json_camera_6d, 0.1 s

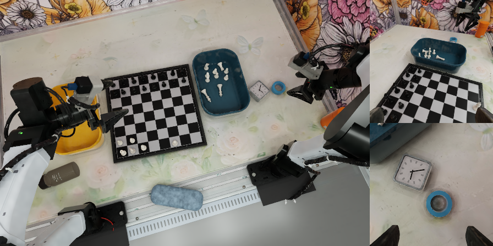R 358 -127 768, -50 -3 87, 49 -83 25, 71. L -180 -67 620, 83 -37 41, 51 82 -27, 91. Camera 792, 0 -29 -96
{"right": {"position": [0.358, -0.127, 0.768], "rotation": [-0.715, -0.554, -0.427, 0.494, -0.832, 0.252], "gripper": 0.071}, "left": {"position": [-0.180, -0.067, 0.620], "rotation": [0.236, -0.438, -0.868, 0.506, 0.818, -0.275], "gripper": 0.091}}

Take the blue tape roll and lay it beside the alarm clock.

{"right": {"position": [0.356, -0.126, 0.768], "rotation": [-0.708, -0.557, -0.433, 0.491, -0.830, 0.265], "gripper": 0.072}, "left": {"position": [-0.180, -0.066, 0.620], "rotation": [0.236, -0.438, -0.868, 0.506, 0.818, -0.275], "gripper": 0.092}}
